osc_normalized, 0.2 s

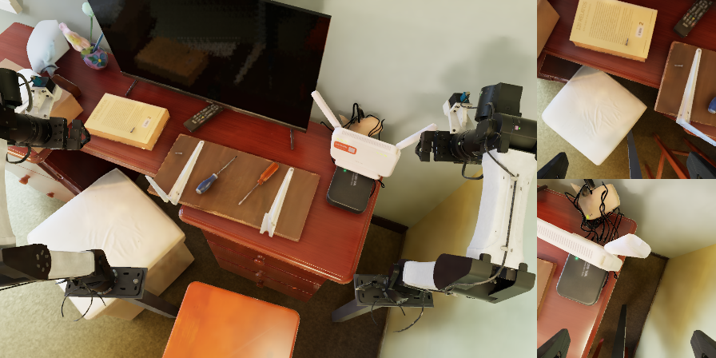R 272 -445 308, 45 1 -89, -1 -100 -2, 95. L 273 435 319, 48 -3 -88, -3 -100 2, 95. Camera -163 -42 962, 47 0 -88, 3 -100 1

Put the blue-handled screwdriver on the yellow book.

[0.000, 0.000, 0.000, 0.000, 0.000, 0.000, -1.00, 0.030, -0.091, -0.059, -0.001, 0.032, -0.056, -0.97]
